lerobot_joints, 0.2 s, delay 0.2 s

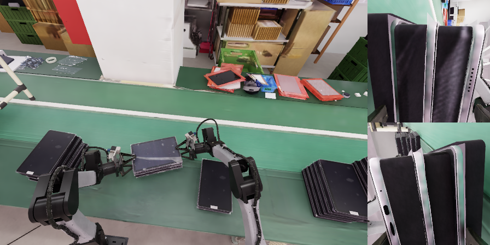R joints 21 139 102 -14 -71 40, 438 30 97, -15 95 -26, 4 -25 -97, 78. L joints 18 98 34 21 71 -45, 347 257 103, 52 -82 -23, 7 -23 97, 93. Camera -42 -14 890, 66 4 -75, 10 -99 3
{"right_j1.pos": 21.1, "right_j2.pos": 139.2, "right_j3.pos": 101.9, "right_j4.pos": -14.3, "right_j5.pos": -70.7, "right_j6.pos": 40.2, "right_grip.pos": 83, "left_j1.pos": 18.2, "left_j2.pos": 98.5, "left_j3.pos": 34.4, "left_j4.pos": 20.5, "left_j5.pos": 70.8, "left_j6.pos": -44.6, "left_grip.pos": 100}

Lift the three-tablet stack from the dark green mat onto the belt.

{"right_j1.pos": 22.7, "right_j2.pos": 137.0, "right_j3.pos": 100.9, "right_j4.pos": -2.0, "right_j5.pos": -69.6, "right_j6.pos": 47.5, "right_grip.pos": 77, "left_j1.pos": 13.4, "left_j2.pos": 104.1, "left_j3.pos": 45.3, "left_j4.pos": 18.6, "left_j5.pos": 75.9, "left_j6.pos": -45.7, "left_grip.pos": 100}
